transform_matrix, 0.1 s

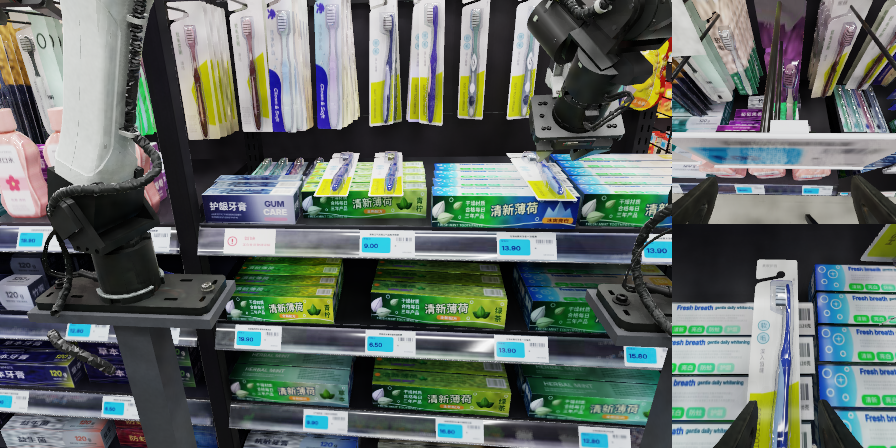R 259 -216 95, 67 -3 -74, -2 -100 2, 42. L 190 478 306, 83 2 -55, 1 -100 -2, 94. Camera -427 1 281, 91 14 -40, 13 -99 -5
right matrix: 0.739 -0.018 0.673 0.259 0.001 -1.000 -0.029 -0.216 0.673 0.022 -0.739 0.095; gripper: 0.042
left matrix: 0.553 0.014 0.833 0.190 -0.007 -1.000 0.022 0.478 0.833 -0.018 -0.553 0.306; gripper: 0.094

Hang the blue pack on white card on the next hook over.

right matrix: 0.720 -0.028 0.693 0.262 -0.015 -1.000 -0.024 -0.214 0.694 0.007 -0.720 0.101
left matrix: 0.552 0.014 0.834 0.190 -0.007 -1.000 0.021 0.478 0.834 -0.018 -0.552 0.307
